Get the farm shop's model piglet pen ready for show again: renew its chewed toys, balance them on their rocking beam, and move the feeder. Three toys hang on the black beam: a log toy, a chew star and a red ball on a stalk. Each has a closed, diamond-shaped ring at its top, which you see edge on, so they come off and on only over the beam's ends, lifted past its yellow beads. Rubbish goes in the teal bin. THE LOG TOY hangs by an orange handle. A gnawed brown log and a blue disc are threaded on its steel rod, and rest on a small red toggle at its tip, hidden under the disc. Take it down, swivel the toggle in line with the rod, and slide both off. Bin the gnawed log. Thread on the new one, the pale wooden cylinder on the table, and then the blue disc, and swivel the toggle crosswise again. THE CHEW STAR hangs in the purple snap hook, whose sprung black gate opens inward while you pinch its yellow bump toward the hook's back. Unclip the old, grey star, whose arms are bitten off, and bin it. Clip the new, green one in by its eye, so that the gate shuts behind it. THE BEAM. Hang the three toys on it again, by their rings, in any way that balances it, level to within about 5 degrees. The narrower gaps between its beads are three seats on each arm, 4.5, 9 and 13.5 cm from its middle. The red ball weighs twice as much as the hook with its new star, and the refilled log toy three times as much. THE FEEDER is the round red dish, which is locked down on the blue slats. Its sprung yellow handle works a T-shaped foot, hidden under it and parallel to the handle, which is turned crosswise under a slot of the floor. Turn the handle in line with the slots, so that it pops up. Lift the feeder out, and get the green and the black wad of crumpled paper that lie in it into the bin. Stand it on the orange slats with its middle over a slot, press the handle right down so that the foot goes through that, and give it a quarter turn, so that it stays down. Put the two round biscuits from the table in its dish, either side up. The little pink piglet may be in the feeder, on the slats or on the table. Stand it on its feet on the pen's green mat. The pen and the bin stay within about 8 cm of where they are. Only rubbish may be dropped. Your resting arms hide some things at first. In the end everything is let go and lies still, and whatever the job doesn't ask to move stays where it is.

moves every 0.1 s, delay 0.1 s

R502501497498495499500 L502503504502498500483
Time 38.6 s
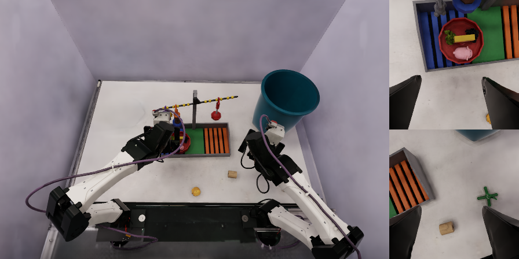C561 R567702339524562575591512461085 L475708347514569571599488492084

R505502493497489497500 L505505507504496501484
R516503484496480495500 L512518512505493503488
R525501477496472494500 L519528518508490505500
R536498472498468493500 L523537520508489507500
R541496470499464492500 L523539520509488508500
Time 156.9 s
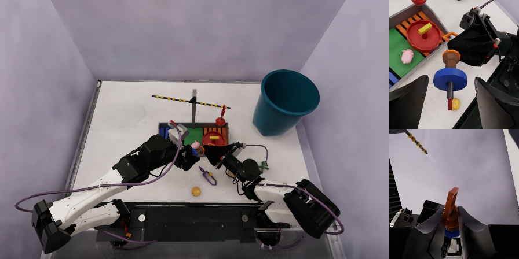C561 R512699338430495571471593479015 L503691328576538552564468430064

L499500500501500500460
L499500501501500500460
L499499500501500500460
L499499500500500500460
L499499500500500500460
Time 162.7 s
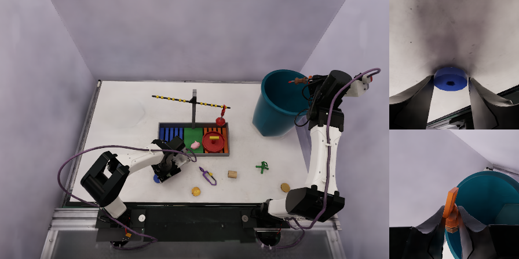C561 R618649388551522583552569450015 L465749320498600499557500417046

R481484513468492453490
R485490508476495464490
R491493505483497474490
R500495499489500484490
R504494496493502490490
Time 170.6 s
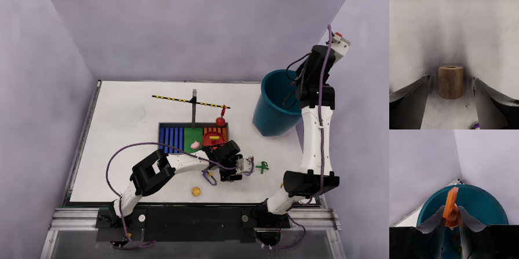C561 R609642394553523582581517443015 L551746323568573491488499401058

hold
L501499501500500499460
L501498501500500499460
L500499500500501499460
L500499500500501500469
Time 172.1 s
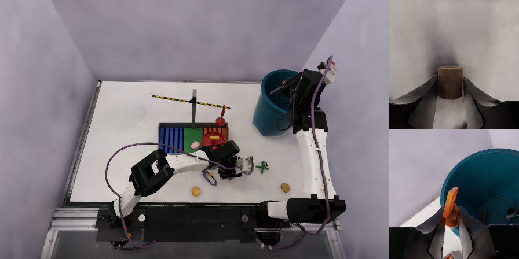C561 R592653384531523592578549462015 L549745321565575490491495401032

R431508467519477538490 L436431491489478507490
R432511467516476539490 L428437491488476509490
R433511466513476539490 L425447490487475512490
R435510465511476539490 L423455487486475514490
R436509464509476538490 L421458484485476515490
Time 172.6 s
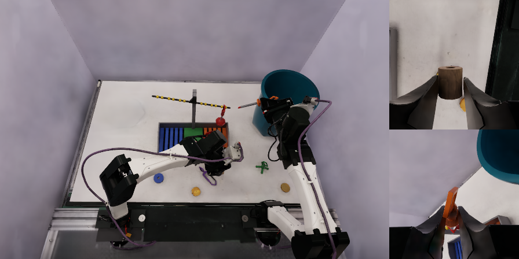C561 R567665370498515599555583488015 L530720319564577497513485402032

R437511464507476538490 L420458484484476515490
R439513464505475538490 L420456483484476515490
R441513464504475538490 L422452482485476514490
R443511464502475537490 L425447483486477512490
R443508463502475537490 L426444482487477511490
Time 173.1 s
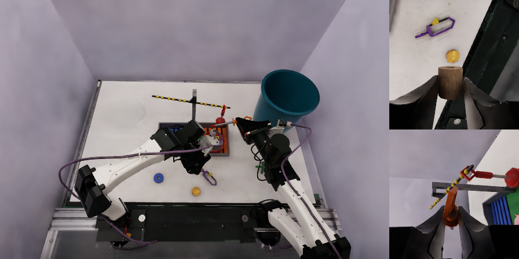C561 R543679357466507594517599498015 L505704316553585499541473413032

R445506463501475536490 L432448485489479510490
R447507463499475536490 L439453486490480509490
R451512467497477531490 L462470493492486507490
R455515470495478528490 L481484500495490505490
R466514477495484520490 L497497503497494503490
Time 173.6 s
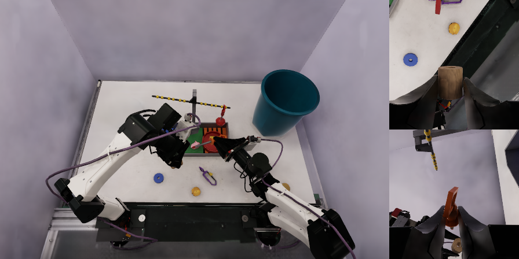C561 R521694343439499579483598488015 L488686315549587503561469427032

R476511484496489514490 L505504507497496503490
R489490490502494511490 L507507508498497503490
R496482495505497509490 L508505509499498503490
R499484497504499506490 L505501507
R499489498503499504490 L503497505
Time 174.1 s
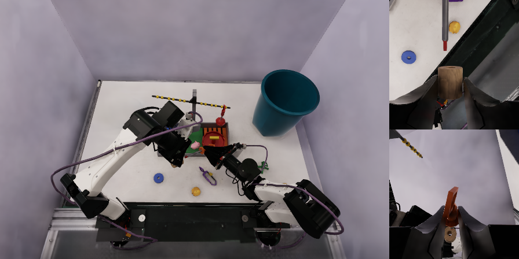C561 R513702338430499572474594477015 L489688317546589501564468430032

R499494498 L501496503
R499496498 L501495502
R499497499 L501495502
L501495502
L500497502
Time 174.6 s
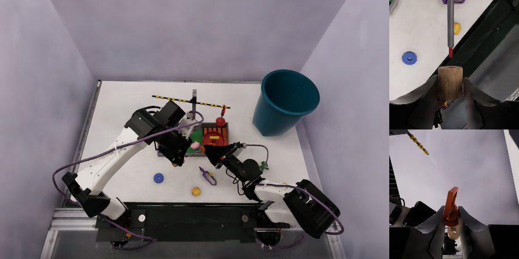C561 R513699338430494571471593479015 L490688318546589502564469430032

hold
hold
hold
hold
hold
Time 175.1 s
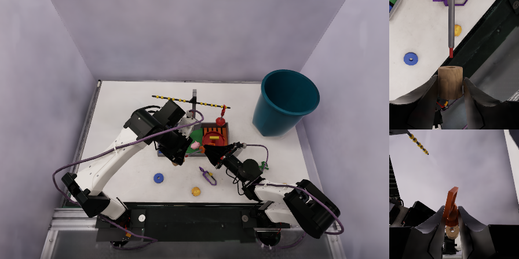C561 R513699338430494571471593479015 L490687318545589503565470430032

L502501500499501501490
L503502501498501502490
L506502503498502503490
L506503503497502503490
L503503500498502503490
L499502497498502502490
L497500495
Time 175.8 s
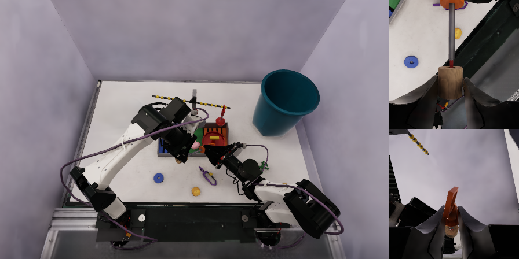C561 R513699338430494571471593479015 L493688321544590502565470430032

L496499495
L496499496
L497499496
L497499496
L498499497
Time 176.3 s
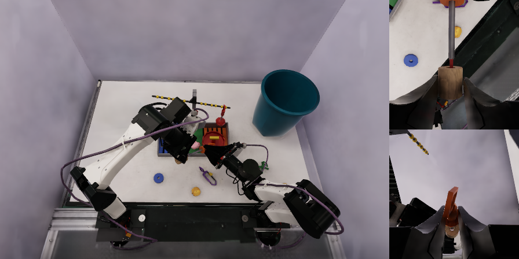C561 R513699338430494571471593479015 L493688320543590501565470430032

L499500498
hold
hold
hold
L503500501
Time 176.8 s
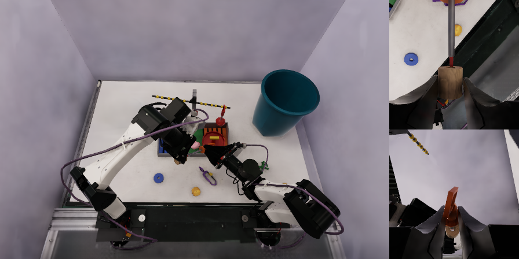C561 R513699338430494571471593479015 L492688320542591500565470430032

L506501503
L508501504
L510502506
L508503505
L506504504
L504503503
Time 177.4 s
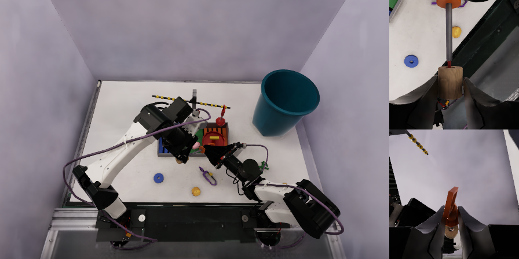C561 R513699338430494571471593479015 L494688320543590500564470429032

L504502503
L504502503
L504502503
L506503505
L509504507
L510504508
L511502507
L508500505
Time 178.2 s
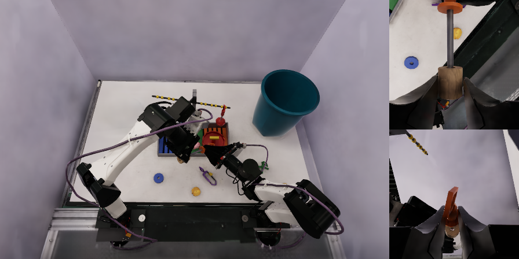C561 R513700338430495571471593478015 L495690322542591499564470429032

L506499504
L505499503
L504499503
L503498502
L503498502
L503499502
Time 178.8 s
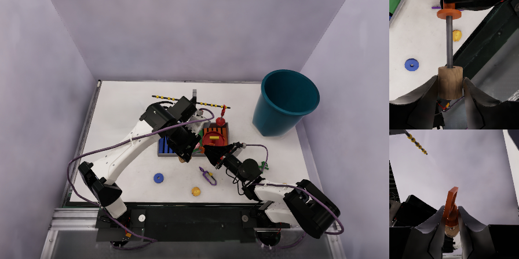C561 R513700338430495571471593478015 L496690322542591499563470429032

L502499502
L502499501
hold
hold
hold
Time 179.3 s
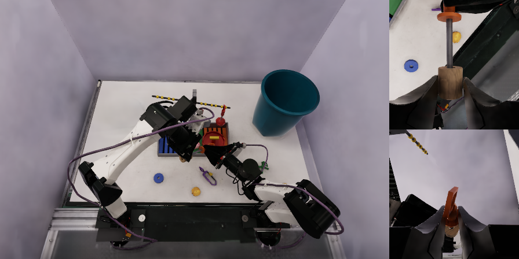C561 R513699338430494571471593478015 L497690323543590500564470429032

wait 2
L503502503
L507504505
L511506508
L514508510
L515509511
L515509511
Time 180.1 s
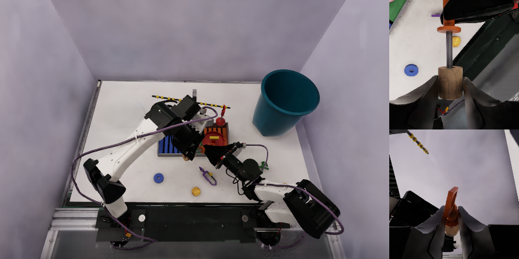C561 R513699338430494571471593479015 L500692325543590500564469429032

L515508511499499501490
L514508511
L512508509
L510508507
L505505504
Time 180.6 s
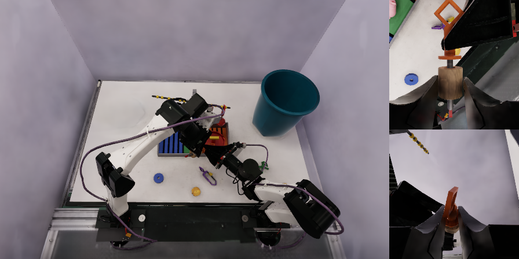C561 R513699338430494571470593479015 L507695329543590499564469430032

L502503502
L499502500
L498501500
L498501500
L498501500
L498501500
L498502499
L498502499
L498502499
L498501499
L498502500
L498501499
L498501499499500501535
L499501499499500501535
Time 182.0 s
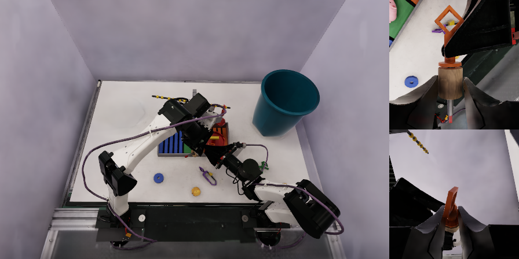C561 R513699338430494571471593479015 L508695330543590500564469430032

L499501499499500501533
hold
hold
hold
hold
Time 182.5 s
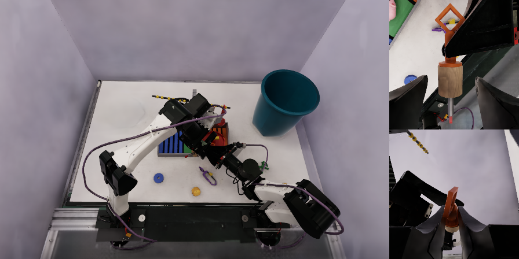C561 R513699338430494571471593479015 L508696330542591499565469430066

L494495497
L489492494499501501500
L479483489
L470474484
L460467478
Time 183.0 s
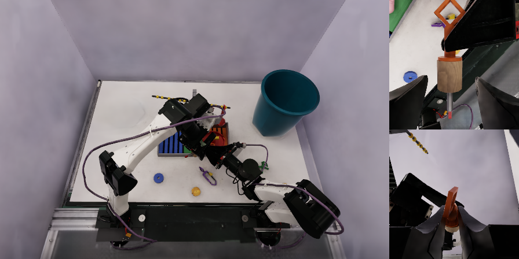C561 R513699338430494571471593479015 L506695328540592497565469431066

L452461474503502497500
L444468474505504498500
L440482474505506500500
L439512484504508507500
L441536495504508511500
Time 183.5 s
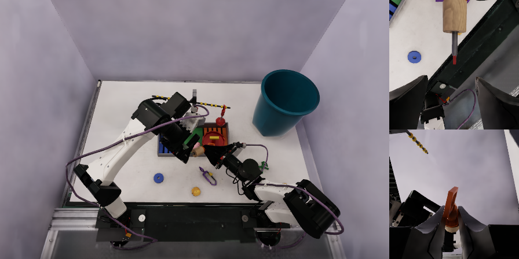C561 R513699338430494571471593479015 L489685321540592500565471430066

L446554504504509515500
L452561510506509515500
L462563514509509514500
L469565515511509512500
L478567515511509512500
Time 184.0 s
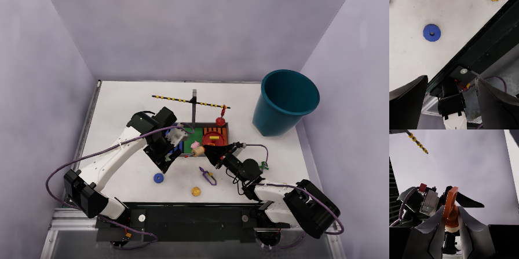C561 R513699338430494571471593479015 L471704318522597494565481427066

L485569515511508512500
L494566514509508511500
L500565511507508510500
L502553507504507508500
L500541503502505507500
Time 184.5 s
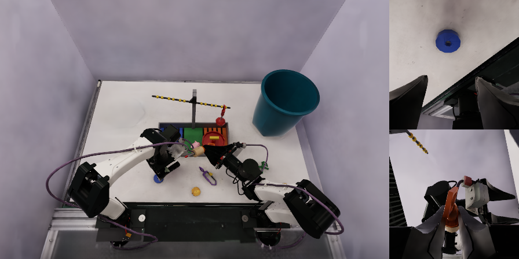C561 R513699338430494571471593479015 L464731319503600497560496420066

L499522503502503504500
L498512503503502502500
L496507500
L495506498
L494506497
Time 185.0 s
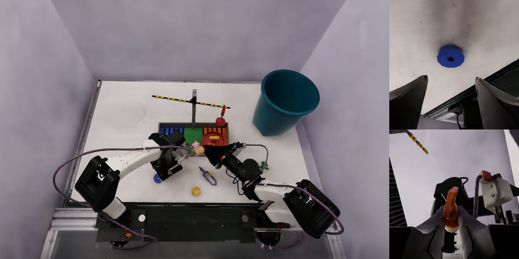C561 R513699338430494571471593479015 L466738321500600499558499419066

L494505497
L495504497
L497501499
hold
hold
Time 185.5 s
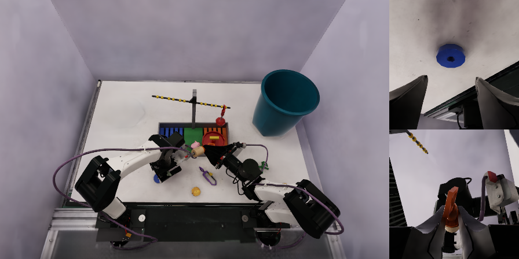C561 R513699338430494571471593479015 L464739320498600499558500418066

hold
hold
L502504502501501498500
L504510505502501498500
L504520505
L505527506
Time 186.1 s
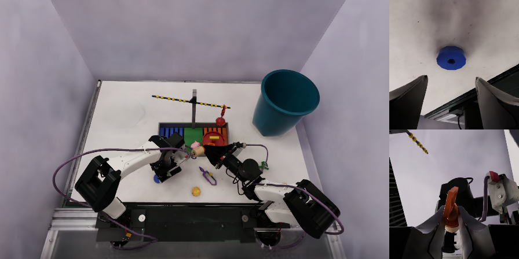C561 R513699338430494571471593479015 L464741320498600500557501418066

L503528504500500499500
L501526501498500501500
L501518501
L501511501
L501507502
